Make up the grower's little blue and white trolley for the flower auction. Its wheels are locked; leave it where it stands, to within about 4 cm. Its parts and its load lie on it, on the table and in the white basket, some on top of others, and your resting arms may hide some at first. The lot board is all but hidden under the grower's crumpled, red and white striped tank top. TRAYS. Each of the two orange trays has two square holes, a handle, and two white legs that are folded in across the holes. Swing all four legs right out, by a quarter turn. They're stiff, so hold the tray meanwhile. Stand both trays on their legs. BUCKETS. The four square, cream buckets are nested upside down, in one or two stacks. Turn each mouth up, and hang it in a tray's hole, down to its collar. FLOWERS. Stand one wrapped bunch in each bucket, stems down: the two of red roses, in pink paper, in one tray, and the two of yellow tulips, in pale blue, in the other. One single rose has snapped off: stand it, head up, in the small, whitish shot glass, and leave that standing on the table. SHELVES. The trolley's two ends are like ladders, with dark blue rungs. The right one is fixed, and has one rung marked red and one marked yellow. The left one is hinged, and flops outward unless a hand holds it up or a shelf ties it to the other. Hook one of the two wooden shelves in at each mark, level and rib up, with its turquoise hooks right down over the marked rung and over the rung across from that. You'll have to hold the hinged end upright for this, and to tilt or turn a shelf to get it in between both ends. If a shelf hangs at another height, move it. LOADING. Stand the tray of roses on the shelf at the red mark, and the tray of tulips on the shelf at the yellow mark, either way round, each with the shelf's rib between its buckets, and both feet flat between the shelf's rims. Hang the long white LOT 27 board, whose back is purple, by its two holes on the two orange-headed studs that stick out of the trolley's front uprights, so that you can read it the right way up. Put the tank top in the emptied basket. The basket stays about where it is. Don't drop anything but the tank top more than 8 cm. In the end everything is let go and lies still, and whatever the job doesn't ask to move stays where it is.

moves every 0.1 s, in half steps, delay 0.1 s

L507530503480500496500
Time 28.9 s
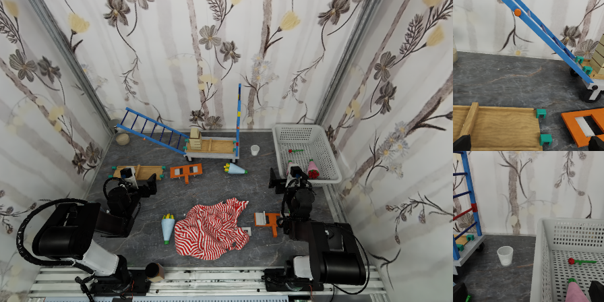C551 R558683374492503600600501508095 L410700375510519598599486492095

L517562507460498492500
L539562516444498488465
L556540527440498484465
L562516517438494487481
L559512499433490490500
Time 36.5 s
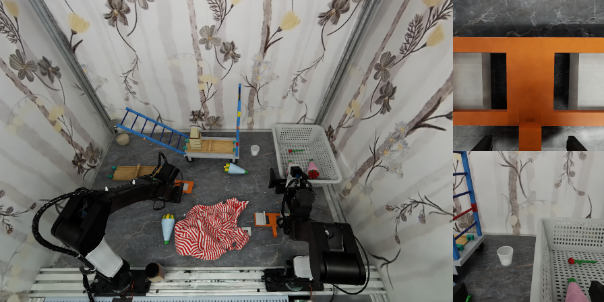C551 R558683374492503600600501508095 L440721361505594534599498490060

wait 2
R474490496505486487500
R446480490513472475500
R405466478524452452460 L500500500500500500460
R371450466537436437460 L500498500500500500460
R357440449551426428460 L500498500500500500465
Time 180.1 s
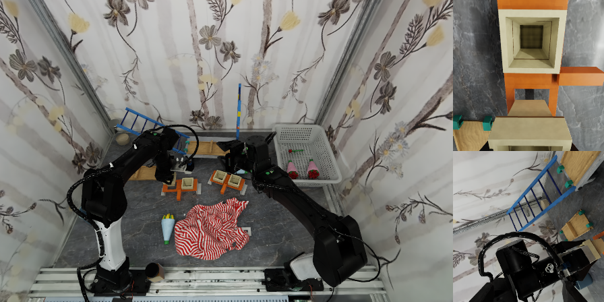C551 R491658376427531561503591458051 L436701372500600499505499400049

L497512492
L497512492
L497510492
L498506495
L499504497
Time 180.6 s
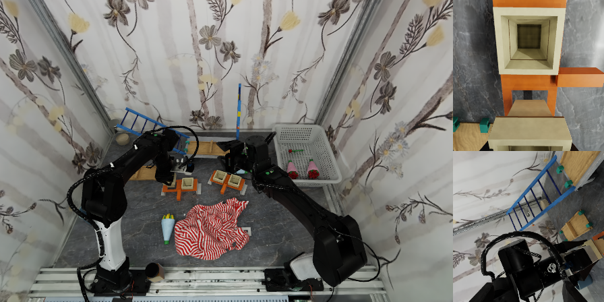C551 R491658376427531561503591458051 L436702371500600498505498400049

L498500499
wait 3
L500504504
L501510509503500503490
L502522512
L502534512504500502490
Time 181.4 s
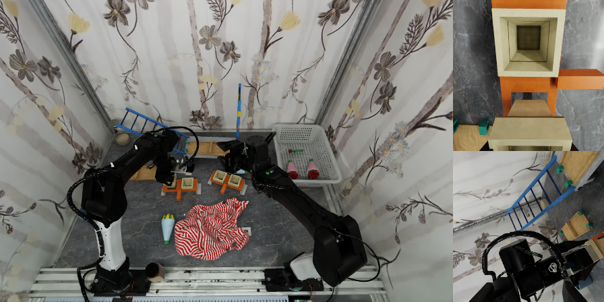C551 R491658376427531561503591458051 L436703371501600499505499400049

L498548510
L499554508
L499548508501500503490
L499540508
L498526506
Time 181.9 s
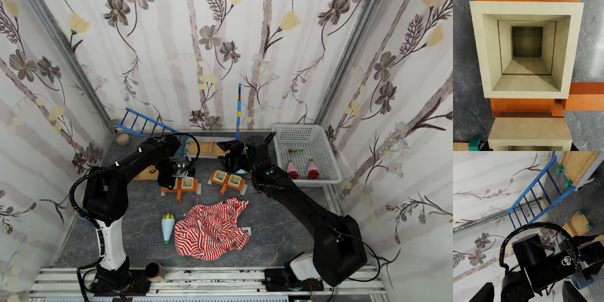C551 R491658376427531561503591458051 L436711371500600498505498400049

L497516503500500504490
L497508503
L497506503
L497506503
L497506503
L497506503
L497506503
L497506503
L497506503
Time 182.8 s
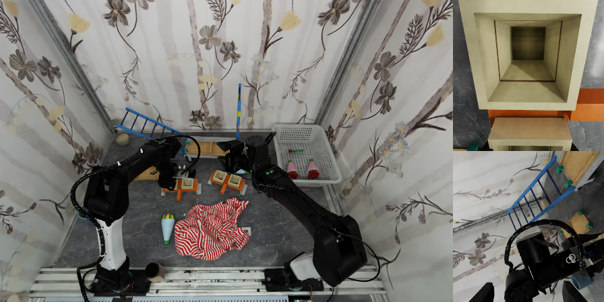C551 R491658376427531561503591458051 L436713371500600498505498400049

L497506503
L497506501
L497506501
R499508523514508486500 L497506501
R501514546529516473500 L497506501
R491534574548522446492 L495502496497500501514
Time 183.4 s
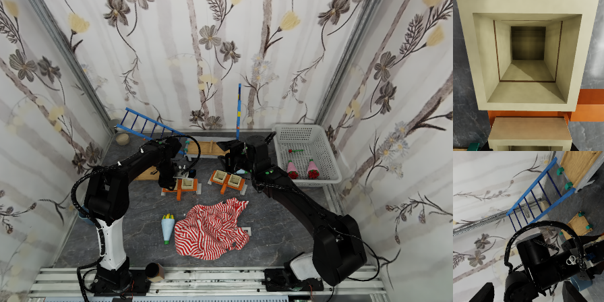C551 R491659378429531563505591460051 L436713371499600498505498400050

R480544589564526425492 L495500491495500502514
R472548588570524410495 L493474486493500501511
R476542585571524402500 L494442482493500501500
R483536573568526398500 L496400488499498497500
R486534566565526395500 L500376494502496496500
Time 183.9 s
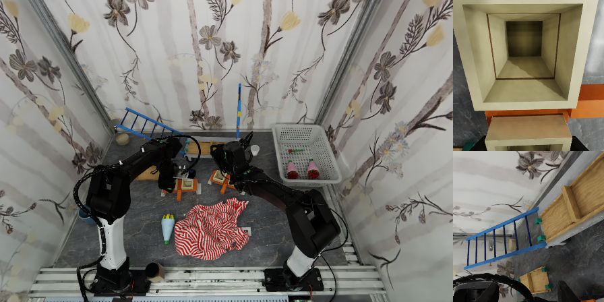C551 R486677392453540579546587484044 L435712370497600495505495400062

R487538547558526392500 L483368499513478484500
R490542535550528389500 L466364503525460476500
R490546518544528388500 L432368507541430459500
R491548507538528388500 L411362517555408447500
R493548512527522403500 L426402554562402439495
